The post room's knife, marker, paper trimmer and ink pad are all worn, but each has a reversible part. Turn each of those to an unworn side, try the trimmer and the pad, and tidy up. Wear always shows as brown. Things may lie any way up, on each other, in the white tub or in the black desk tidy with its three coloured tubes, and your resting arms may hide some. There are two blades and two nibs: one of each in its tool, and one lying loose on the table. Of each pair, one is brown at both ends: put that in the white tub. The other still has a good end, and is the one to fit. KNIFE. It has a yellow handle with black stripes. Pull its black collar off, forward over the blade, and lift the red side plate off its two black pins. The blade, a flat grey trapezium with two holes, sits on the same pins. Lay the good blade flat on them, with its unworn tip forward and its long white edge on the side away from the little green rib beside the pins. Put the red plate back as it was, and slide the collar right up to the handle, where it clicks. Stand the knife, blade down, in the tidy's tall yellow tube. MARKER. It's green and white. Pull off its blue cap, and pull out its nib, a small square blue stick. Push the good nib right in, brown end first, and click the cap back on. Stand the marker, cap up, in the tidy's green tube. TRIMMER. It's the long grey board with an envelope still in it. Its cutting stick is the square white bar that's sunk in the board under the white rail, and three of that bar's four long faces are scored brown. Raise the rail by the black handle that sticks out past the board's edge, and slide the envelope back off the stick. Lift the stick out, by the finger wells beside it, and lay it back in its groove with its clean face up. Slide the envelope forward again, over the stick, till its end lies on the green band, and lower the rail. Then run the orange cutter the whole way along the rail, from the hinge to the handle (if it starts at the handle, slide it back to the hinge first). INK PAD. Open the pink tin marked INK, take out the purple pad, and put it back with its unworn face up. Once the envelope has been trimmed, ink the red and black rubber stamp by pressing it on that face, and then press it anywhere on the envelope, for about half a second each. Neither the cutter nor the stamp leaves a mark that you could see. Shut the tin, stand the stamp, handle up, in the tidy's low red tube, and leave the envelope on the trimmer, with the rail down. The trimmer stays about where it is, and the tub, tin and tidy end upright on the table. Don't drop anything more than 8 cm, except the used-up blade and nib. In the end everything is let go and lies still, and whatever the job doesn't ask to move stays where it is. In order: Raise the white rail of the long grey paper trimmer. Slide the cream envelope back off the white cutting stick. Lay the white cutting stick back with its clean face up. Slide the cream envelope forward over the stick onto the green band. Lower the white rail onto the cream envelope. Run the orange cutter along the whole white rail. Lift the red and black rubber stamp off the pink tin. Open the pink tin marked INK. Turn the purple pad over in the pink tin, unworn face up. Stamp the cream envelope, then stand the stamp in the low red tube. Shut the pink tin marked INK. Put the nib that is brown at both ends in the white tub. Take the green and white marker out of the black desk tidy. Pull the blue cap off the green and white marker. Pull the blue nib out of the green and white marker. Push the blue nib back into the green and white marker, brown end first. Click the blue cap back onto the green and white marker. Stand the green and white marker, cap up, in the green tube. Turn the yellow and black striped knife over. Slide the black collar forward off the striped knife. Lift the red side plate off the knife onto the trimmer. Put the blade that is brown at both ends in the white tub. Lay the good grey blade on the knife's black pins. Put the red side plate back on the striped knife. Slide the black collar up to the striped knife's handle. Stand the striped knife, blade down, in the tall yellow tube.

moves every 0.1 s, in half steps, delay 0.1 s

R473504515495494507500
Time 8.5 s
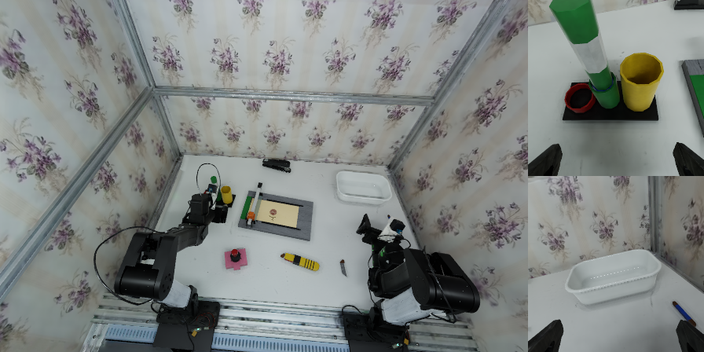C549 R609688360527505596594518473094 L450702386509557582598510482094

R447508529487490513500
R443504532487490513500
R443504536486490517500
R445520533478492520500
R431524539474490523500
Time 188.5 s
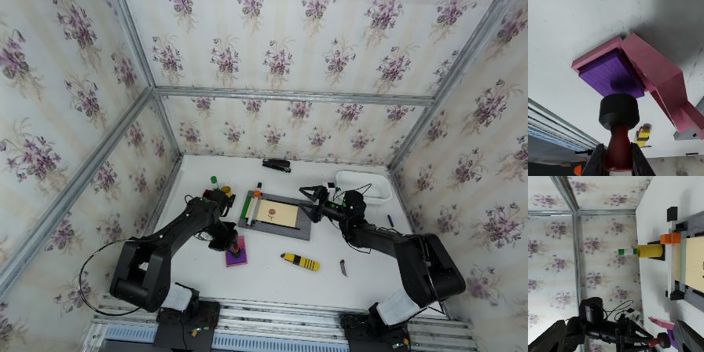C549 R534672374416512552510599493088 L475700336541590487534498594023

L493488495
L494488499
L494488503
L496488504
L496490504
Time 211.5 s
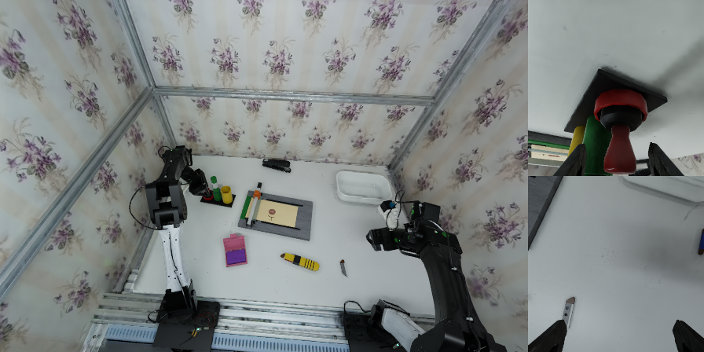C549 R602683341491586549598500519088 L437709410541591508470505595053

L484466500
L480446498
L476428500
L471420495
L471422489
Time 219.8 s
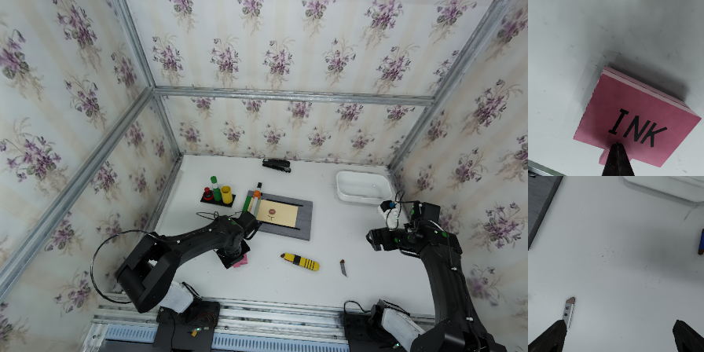C549 R602683341491586549598500519088 L474714330499600501581500559000

L508512499
L506480499
L502452498498494500500
L502424498
L502406500
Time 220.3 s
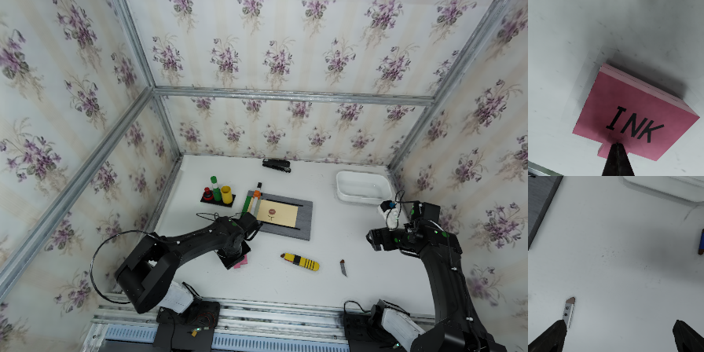C549 R602683341491586549598500519088 L475712330500600502580499560000

L497434494496496500500
L491466487492496505500
L486492483488496505500
L491496489492496505500
L497496494494496503500
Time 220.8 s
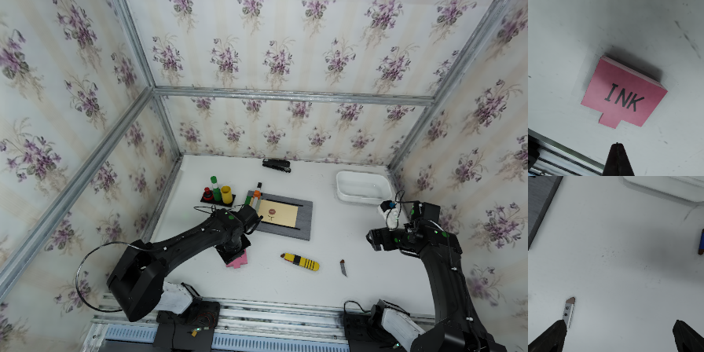C549 R602683341491586549598500519088 L476703330501600503580497560000

L500496496
L502494498
L502496500
hold
hold
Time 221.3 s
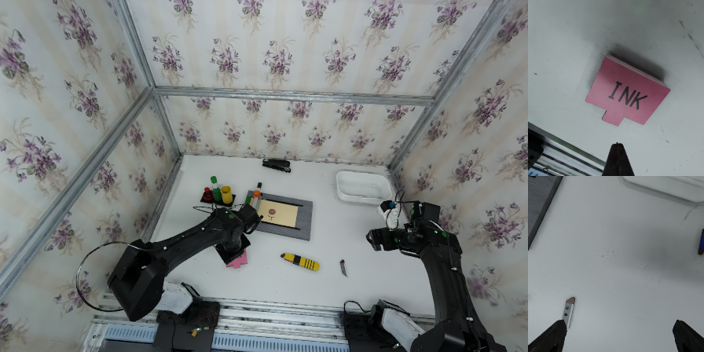C549 R602683341491586549598500519088 L475702330500600502579499561000

hold
hold
hold
hold
R522512518500504498500
R542526536500508496500
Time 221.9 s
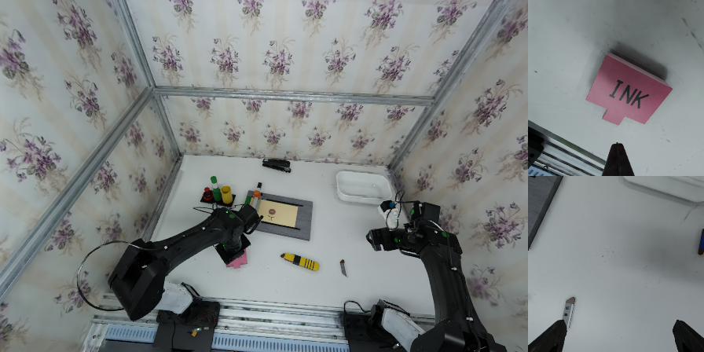C549 R602683341491586549598500518088 L475702330500600500579500561000

R539526534500506496500
R546530544501506494500
R553528547505506491500
R563536554503508492500
R568540558503508490500
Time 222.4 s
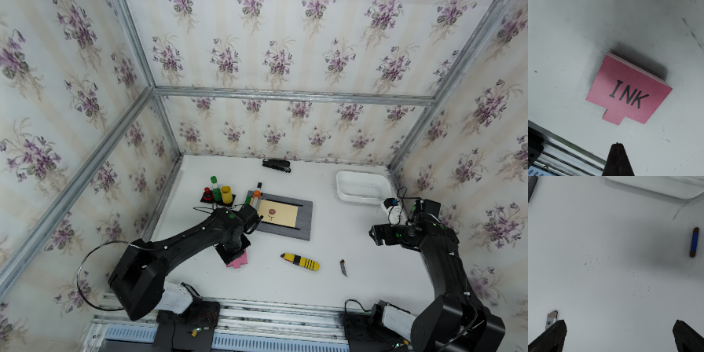C549 R609689347494587548599500513088 L475702330500600500579500561000

R570536562505508487500
R570530564507508487500
R573524567509508485460
R577522571509510485460
R575520569509510485460
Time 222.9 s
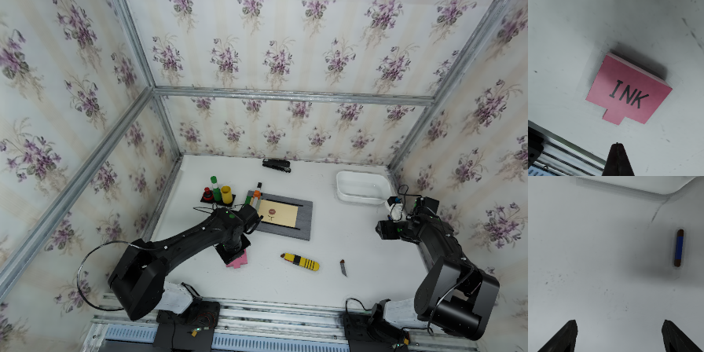C549 R620699356498588547600498507059 L475702330500600500579500561000

R577524569509510487474
R572522563507510487483
R566520558507508487500
R557514549505508489500
R548510542505506489500
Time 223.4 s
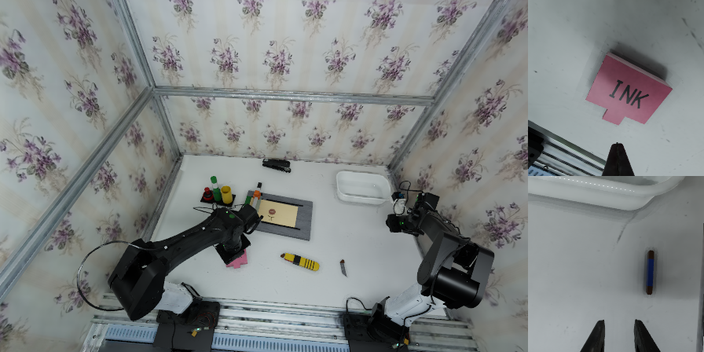C549 R631706367504588548600494502024 L475702330500600500579500561000

R543508534505506491500
R537506529503506492500
R533506525503506494500
R530506523501506494500
R528506521501504494500
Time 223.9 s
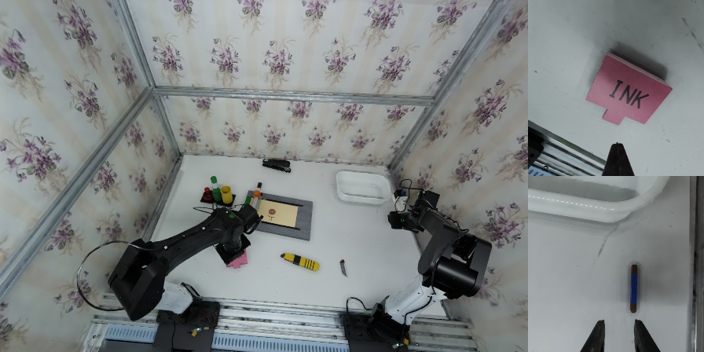C549 R636709371507587549600492499024 L475702330500600500579500561000

R528506521501506494500
R528508519502506496500
R524506518502504496500
R521502514502504496500
R517500510
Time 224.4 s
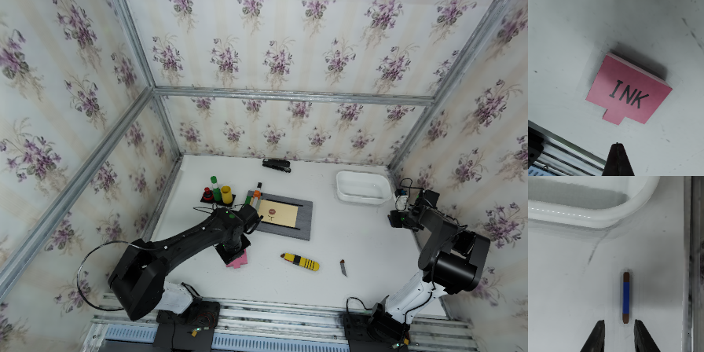C549 R639710373509587549600491498024 L475702330500600500579500561000

R515498511
R515498509
R515500509
R513500507
R508502503
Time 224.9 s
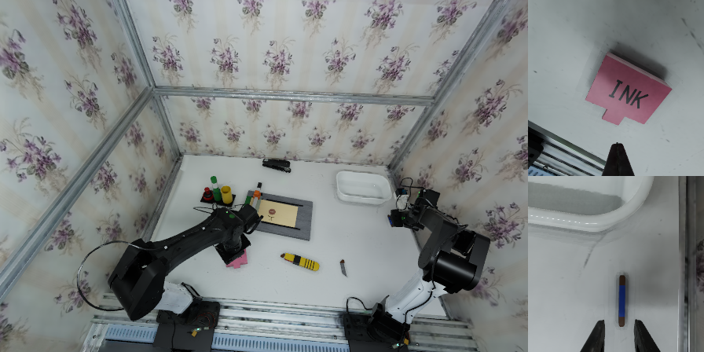C549 R640710374510586550599490498024 L475702330500600501579500561000

hold
hold
hold
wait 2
R503522508
R505542516
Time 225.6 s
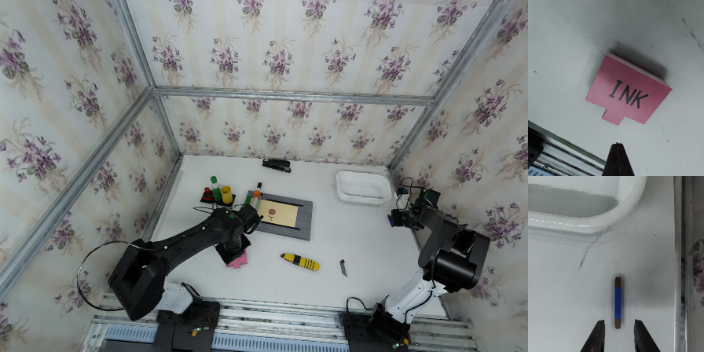C549 R641710375511586550599489497024 L475702330500600501579500561000

R506552518
R504550516
R501534512
R501526508
R496518502
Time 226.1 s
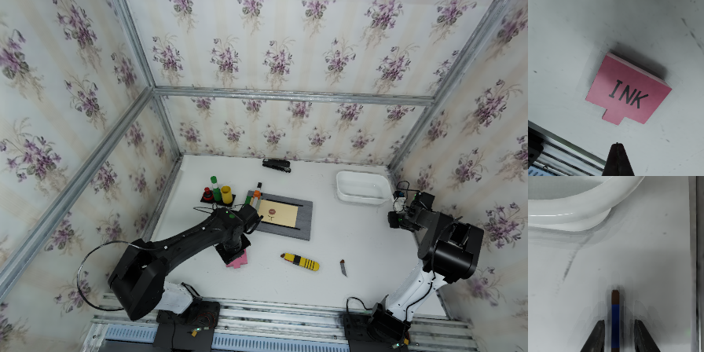C549 R643719377511586550599489496024 L475702330500600501579500561000

R494516497
R489514491
R489514489
R489516489
R489516487
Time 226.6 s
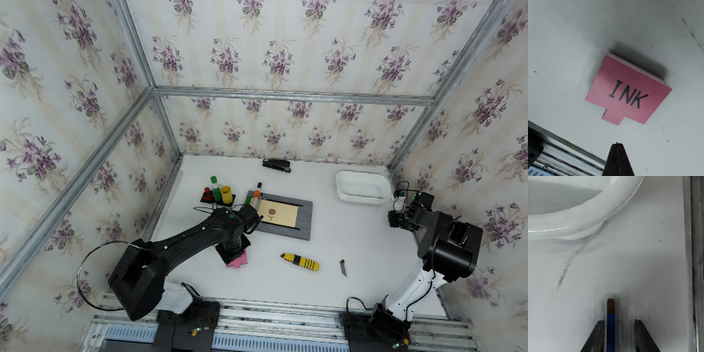C549 R643719379512585551599488496024 L475702330500600501579500561000

R491512489496500502495
R493508493496500502495
R496504496498500500495
R498504496498500500495
R498504496498500500495
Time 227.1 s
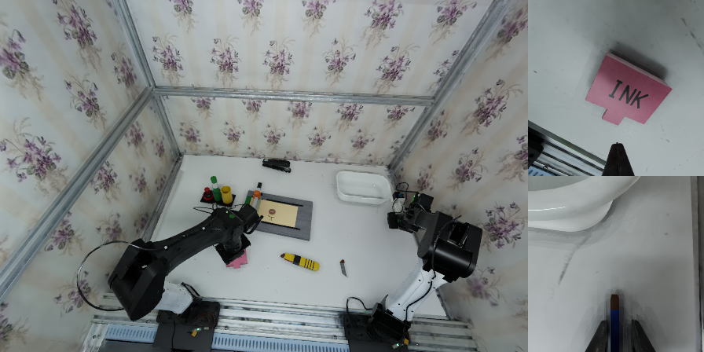C549 R643720378512586550599489496017 L475702330500600501579500561000

R498504496498500500495
R498504496498500500495
R498502496498500500495
R498502496498500500495
R498502496498500500495
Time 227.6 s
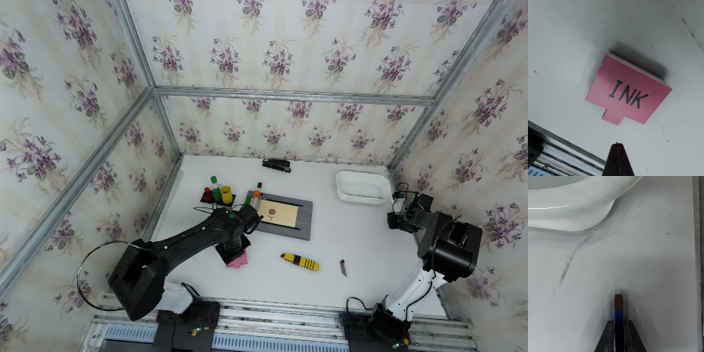C549 R642721378511586551599489496008 L475702330500600501579500561000

R498502496498500500495
R498502496498500500495
R498502496498500500495
R498494496498500500508
R498488496
R498480496
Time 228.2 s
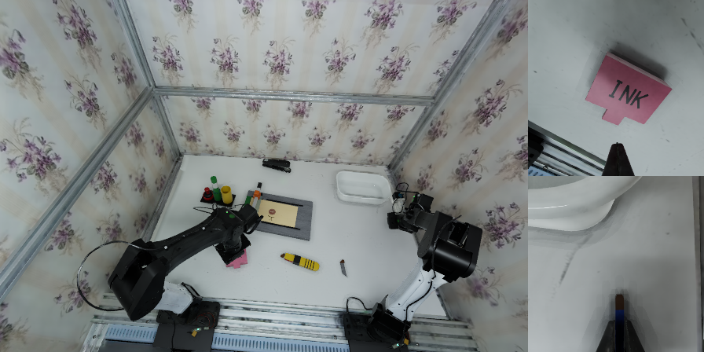C549 R642721377511586551599489496007 L475702330500600501579500561000

R498472496
R500456498
R500442502
R501444506
R503446514508500497500
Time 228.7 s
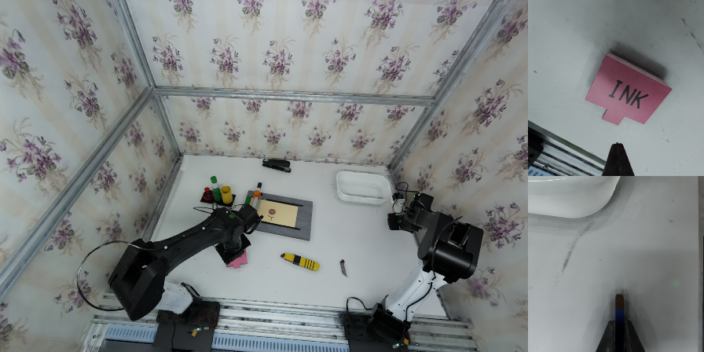C549 R642720375511588546599490496007 L475702330500600501579500561000

R506448522512498497500
R509448527514498495500
R509446529516498495500
R511446529516498495500
R509452527516498495500
